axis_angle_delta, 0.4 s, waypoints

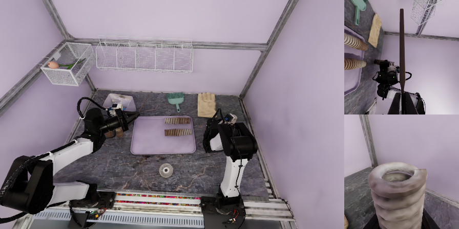R 411 -396 97, 59 -80 -11, -81 -59 -1, 47. L 338 122 243, 55 -83 -7, 11 -2 99, 5. Camera -107 -62 824, 62 1 -79, 4 -100 1

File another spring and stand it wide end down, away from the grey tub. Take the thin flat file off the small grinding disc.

right position: -0.1 0.0 -0.5; rotation: -0.36 0.87 0.33 1.5; gripper: 6.9
left gripper: 0.0
